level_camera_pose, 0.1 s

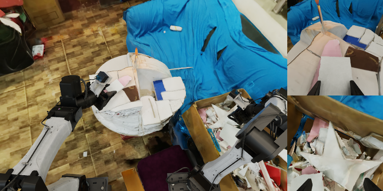R 426 827 327, -25 91 32, 75 -2 66, 73. L -143 667 364, 60 51 62, 69 8 -72, 41. Camera 1044, -1 89 45, 100 1 0
R607707332475591532575498566073 L464667341560551562569508428041

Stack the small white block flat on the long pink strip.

R606711338488588547574477563073 L464669341559551563569508428000
